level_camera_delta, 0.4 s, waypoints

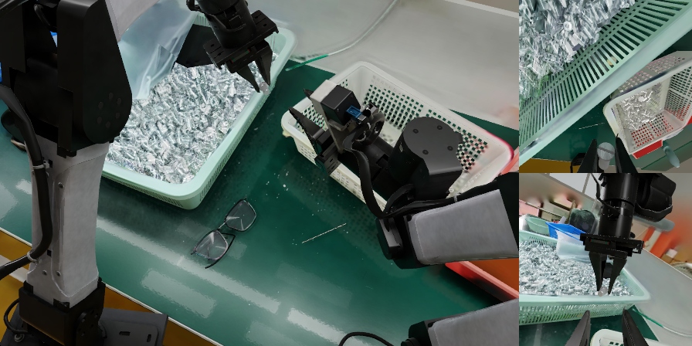R 60 412 407, -67 -7 74, 70 -38 60, 27. L -1 448 495, 36 93 -5, 84 -30 45, 14. Camera 611, 0 82 58, 100 0 0

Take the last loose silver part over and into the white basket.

R495513513497506502499 L505470479499486493495
